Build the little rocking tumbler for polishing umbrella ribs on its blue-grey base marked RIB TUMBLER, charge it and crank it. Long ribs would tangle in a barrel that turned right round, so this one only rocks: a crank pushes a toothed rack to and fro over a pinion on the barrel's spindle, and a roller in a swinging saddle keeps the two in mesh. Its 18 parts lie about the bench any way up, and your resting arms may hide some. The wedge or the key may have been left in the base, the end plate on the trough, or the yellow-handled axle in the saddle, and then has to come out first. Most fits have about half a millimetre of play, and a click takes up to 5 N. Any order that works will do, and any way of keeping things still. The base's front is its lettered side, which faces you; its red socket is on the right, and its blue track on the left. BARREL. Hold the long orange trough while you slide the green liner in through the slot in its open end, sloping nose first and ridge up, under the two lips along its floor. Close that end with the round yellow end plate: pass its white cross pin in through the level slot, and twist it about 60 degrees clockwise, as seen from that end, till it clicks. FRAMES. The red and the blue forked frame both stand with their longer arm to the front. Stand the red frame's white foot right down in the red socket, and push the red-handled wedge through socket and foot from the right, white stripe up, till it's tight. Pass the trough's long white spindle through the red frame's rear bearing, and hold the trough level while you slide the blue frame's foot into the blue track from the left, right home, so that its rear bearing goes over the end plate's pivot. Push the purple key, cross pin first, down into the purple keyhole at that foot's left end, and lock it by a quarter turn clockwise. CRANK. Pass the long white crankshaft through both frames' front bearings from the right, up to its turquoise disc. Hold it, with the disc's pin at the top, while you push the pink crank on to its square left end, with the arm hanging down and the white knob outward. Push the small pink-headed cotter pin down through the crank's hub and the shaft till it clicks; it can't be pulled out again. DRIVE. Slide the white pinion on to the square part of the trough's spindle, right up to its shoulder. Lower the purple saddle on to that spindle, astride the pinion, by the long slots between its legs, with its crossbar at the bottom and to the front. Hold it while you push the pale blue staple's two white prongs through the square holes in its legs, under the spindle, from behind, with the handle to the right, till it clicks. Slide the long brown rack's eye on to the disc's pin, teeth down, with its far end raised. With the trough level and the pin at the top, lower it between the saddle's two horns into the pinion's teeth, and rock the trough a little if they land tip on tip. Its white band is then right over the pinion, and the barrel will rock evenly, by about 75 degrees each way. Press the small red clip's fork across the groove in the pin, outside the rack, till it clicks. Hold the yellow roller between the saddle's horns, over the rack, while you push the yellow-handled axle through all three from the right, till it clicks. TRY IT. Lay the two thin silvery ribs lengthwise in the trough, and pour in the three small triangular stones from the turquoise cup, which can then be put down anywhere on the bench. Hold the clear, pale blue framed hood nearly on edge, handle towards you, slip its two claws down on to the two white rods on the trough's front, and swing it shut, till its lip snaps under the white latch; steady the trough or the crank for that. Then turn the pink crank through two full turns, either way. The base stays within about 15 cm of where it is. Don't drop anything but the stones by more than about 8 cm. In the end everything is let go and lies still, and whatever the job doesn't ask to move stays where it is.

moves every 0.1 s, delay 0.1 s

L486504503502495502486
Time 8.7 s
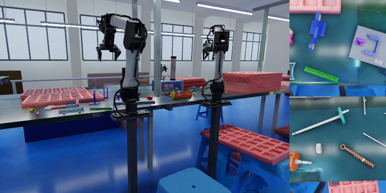C510 R629495633479589541590501544094 L440494545483588545591495542094

L471509505504490505486
L461512508505487507492
L455514507506485507500
L453513507507484508500
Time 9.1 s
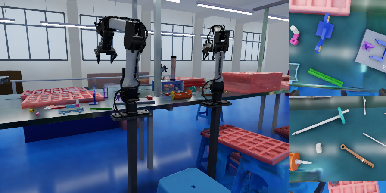C510 R629495633479589541590501544094 L432499545476586544587498550081

L453515506506483507500
L454517504506483507500
L453518503506483507500
L454518500506483507500
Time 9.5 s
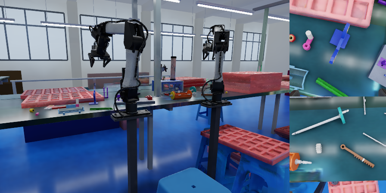C510 R629495633479589541590501544094 L420506545466584543578500563081

L453518499506483507500
L453518497506483507500
L454517496506483507500
L455518494506483508500
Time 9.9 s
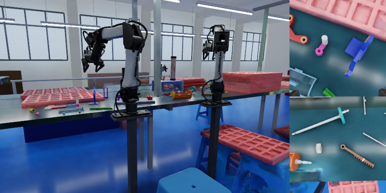C510 R629495633479589541590501544094 L408514543456581539567501574081

L455518493506482508500
L456518491506483508500
L455518490506482509500
L455519488507482509500
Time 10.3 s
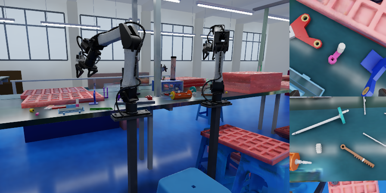C510 R629495633479589541590501544094 L398522539447578533554501584081

L458517488507482509500
L458518485507482509500
L459518483506482509500
L462517483506483509500
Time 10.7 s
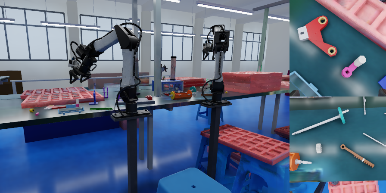C510 R629495633479589541590501544094 L388530534439575526540501592081

L464519482505483508500
L467518482505484508500
L470517483505485508500
L477510487504488507500
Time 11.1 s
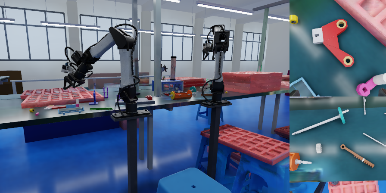C510 R629495633479589541590501544094 L380538528433572519527500596081

L480508492503491506500
L481507496503494505500
L482509496502495504500
L485510495502495503500
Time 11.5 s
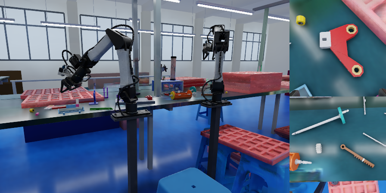C510 R629495633479589541590501544094 L375542527430570516522499598081

L488506496502496503500
L490505497501497502500
L490507497501497502500
L491509497
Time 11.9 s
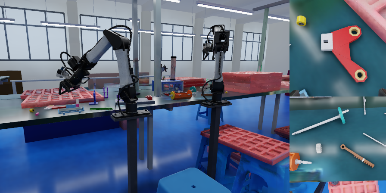C510 R629495633479589541590501544094 L374544527430569516521499598081

L490509497500497501500
L491507497
L492504497
L492500497501498502500
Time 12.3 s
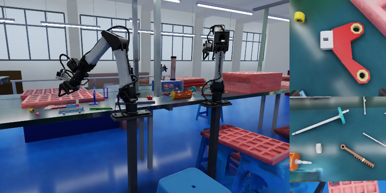C510 R629495633479589541590501544094 L373547527431571515520499598081

L492497497501498503500
L492497498501498503500
L493497499501498502500
L494498499
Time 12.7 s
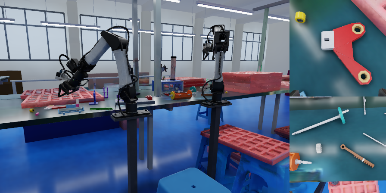C510 R629495633479589541590501544094 L372547526430570515520499598081

L495498499
L496496499
L496495500
L497495501
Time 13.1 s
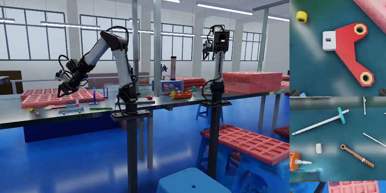C510 R629495633479589541590501544094 L372548525430570514518499598081

L497496501
L498497501
hold
hold
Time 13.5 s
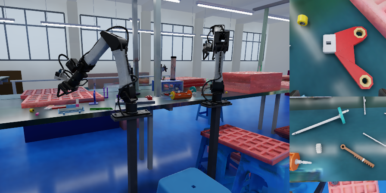C510 R629495633479589541590501544094 L371546526429569514518498598081

hold
hold
L492507501500500501511
L484512503500499502511
L479519504500499501507
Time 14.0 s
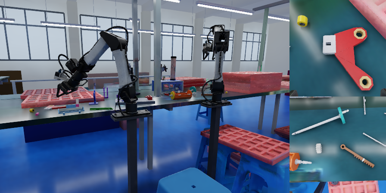C510 R629495633479589541590501544094 L369548526429569514518499598090

L478520504
L478518503500499502500
L477517503501499502500
L477518504
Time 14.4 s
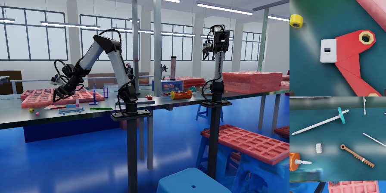C510 R629495633479589541590501544094 L363556527429570512516499599091

L478518505500499501500
L485512504
L488510504
L490509503
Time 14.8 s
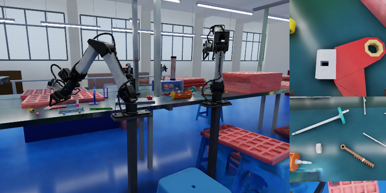C510 R629495633479589541590501544094 L357561528429570512515499599091

L489510502
L491511501
L493509500
L493508501
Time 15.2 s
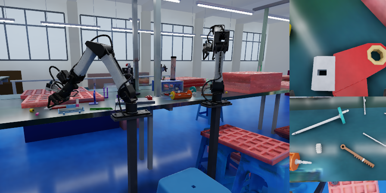C510 R629495633479589541590501544094 L354565528429570511514499599091

L495505501
L496506501
L497506501
L497507501
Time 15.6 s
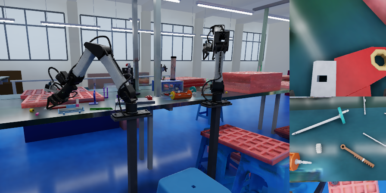C510 R629495633479589541590501544094 L352566528429569511514499599091

L497507501
L499506501
L499504501
L500502501
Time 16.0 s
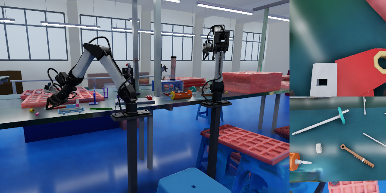C510 R629495633479589541590501544094 L352567528429569511514499599091

L500502502
L500503502
L501503502
L501503502
L501502501
L501502501
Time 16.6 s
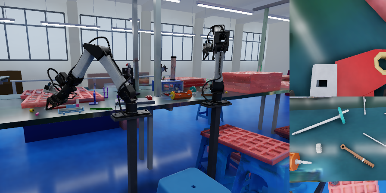C510 R629495633479589541590501544094 L351567528428569511514499599091

L501502501
L501502501
hold
hold
L501500500500500499470
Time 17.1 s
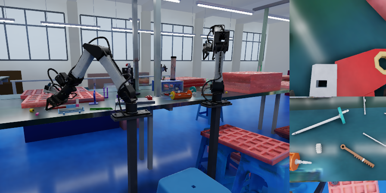C510 R629495633479589541590501544094 L351567528428569511514499599091

L501501500500500499470
L501500500500500499483
hold
hold
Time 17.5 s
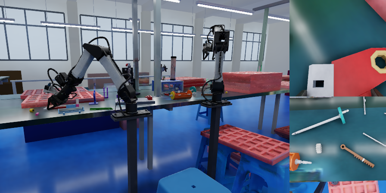C510 R629495633479589541590501544094 L351567528428569511514499599064

hold
L501501500500500499460
hold
hold
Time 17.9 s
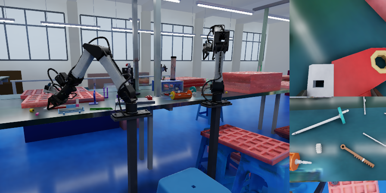C510 R629495633479589541590501544094 L351567528428569511514499599064

hold
hold
hold
hold
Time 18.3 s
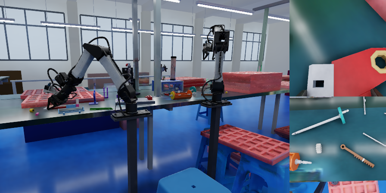C510 R629495633479589541590501544094 L351567528429569511514499599064

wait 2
R485498498501505503460 L503495499499500498490
R471496495502510507460 L505490499
R470495494502511507464 L505489499499500497490
R469488490504512507485 L507482500
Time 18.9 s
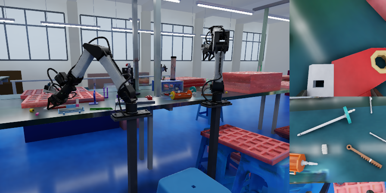C510 R621497632475589539590507542048 L351567528430570510514500599064

R469486489505513507492 L508474500500501499490
R465490487504512508500 L510467502
R462491484503512510500 L518458505503502501490
R465490484503513511500 L523450509504504503490
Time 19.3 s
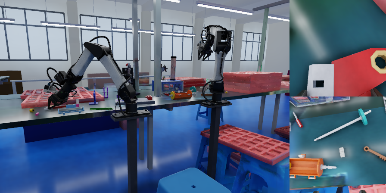C510 R608496627472587541592513536041 L354565527433574509515501599064

R466490484503513512500 L528445511506505505490
R467490483502513513500 L537450512506506505490
R467490483502513513500 L544460514505507503490
R468490483502513514500 L547466514505507502490
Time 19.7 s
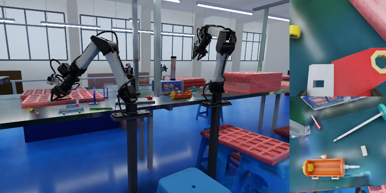C510 R595495619465584541592524530041 L362552528431571515519498598064

R480491490503511510500 L534475512504505502490
R482491490502511511500 L534476511505505502490
R479490489502511512500 L537476511506505502490
R472491484501511514500 L547475512506506502490
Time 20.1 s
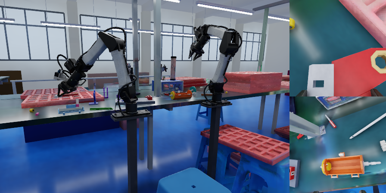C510 R586495613459582541591534523041 L372547530433571520524496597064

R481490489502509511500 L536476511506505503490
R483489490502510512500 L535477514507506503490
R482489489501511514500 L537481514507506502490
R474490482499510516500 L547482515507508501490
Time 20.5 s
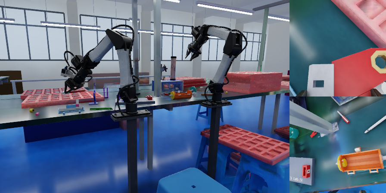C510 R578495606453579540588543518041 L382542533434570526529492595064

R482489488501509513500 L537483514507506502490
R484488489500510514500 L536483514507506502490
R483489487498510515500 L539486514508507501490
R478489481497509517500 L548487516508509500490
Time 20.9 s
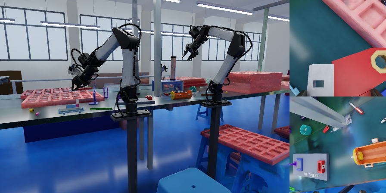C510 R571494599446575537584554513041 L392538537436569533535489593064

R484488488499508514500 L538487513507507501490
R486488491499508514500 L537487513508507501490
R485488491498508514500 L540490513508508500490
R481489485497506515500 L549492515508510499490
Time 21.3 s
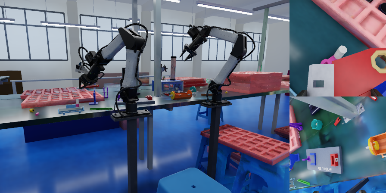C510 R565494592439572534578562507041 L403536541439568541542484589064

R486488490499505513500 L538491512507508500490
R488490498500506511500 L537491511508508500490
R488493504502505509500 L540494510508509499490
R485497504502504508500 L549495512509511498490
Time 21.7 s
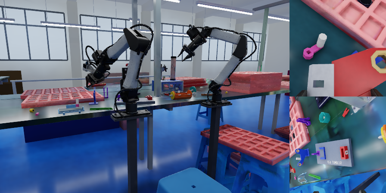C510 R560494587435569531573568503041 L414534544443566550550480584064

R488496504503503507500 L538495510508509498490
R489495507504503506500 L537495510508509498490
R491496509504503505500 L540496510508510498490
R490499510504502504500 L550497511509512497490
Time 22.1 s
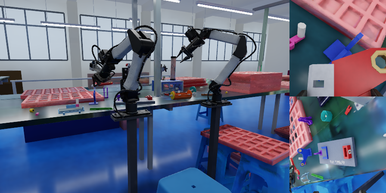C510 R557496587433568530572570502041 L425533548450564558558474577064

R492499509504502503500 L539496508508509498490
R494497508504502503500 L537496508508509497490
R496495506504502503500 L539497510508510496490
R497494505504502502500 L548497512509513496490
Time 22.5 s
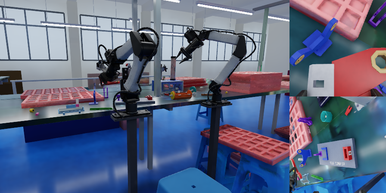C510 R556498587433568530572570502041 L436532551458562567565469569064

R498494505503502502500 L537497508508510497490
R498494506503502502500 L536495508508510496490
R499494506503502503500 L538494510509511496490
R499493506503502503500 L547493513510514495490
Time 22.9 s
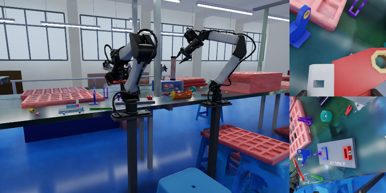C510 R556498587433568530572569503041 L447530555469559574571463560064

R498493505503502503500 L536494509508511496490
R498494504503501503500 L534491509508510495490
R499495504503501502500 L537490511508511495490
R500496503502501501500 L547487513510514494490
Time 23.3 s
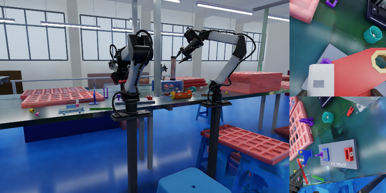C510 R555497588432567531571570503041 L458530558481558579576458549064

R501498501 L536487510509511495490
L534484510510510495490
L536481512510510494490
L545477515511513494490
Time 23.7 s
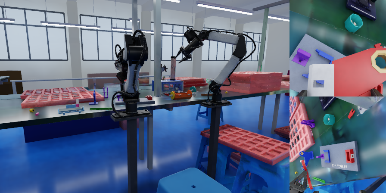C510 R555497589432566532571571503041 L469529561493557582579453539064

L533477514511509495490
L532473515511509494490
L535468518512509494490
L544463521514513493490
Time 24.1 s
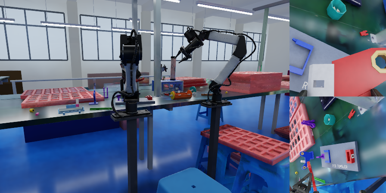C510 R555497589432566533571571503041 L480529563505557582580449531064

L534465518514510494490
L533465517513509493490
L538464516513509492490
L547461518513512491490
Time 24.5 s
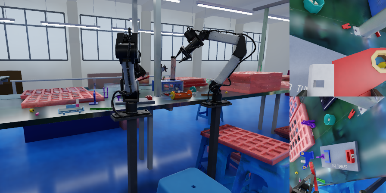C510 R555497589432566533571571503041 L491526566516555582581445521064

L536464515513509493490
L535464515512508492490
L538463515512509492490
L547461517512512491490
